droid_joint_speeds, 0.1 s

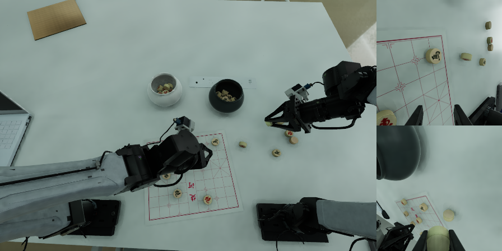R joints -11 91 59 -59 -38 11, 276 -259 103, 10 61 -79, -36 -71 -60, 25. L joints -63 91 40 7 2 -69, 175 -49 68, 29 -65 -70, -4 -74 67, 36. Camera 58 -3 561, 40 1 -92, 2 -100 -1

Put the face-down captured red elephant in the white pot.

[0.00, 0.00, 0.00, 0.00, 0.00, 0.00, 0.86, -0.04, 0.03, -0.05, 0.10, -0.03, -0.03, 0.62]
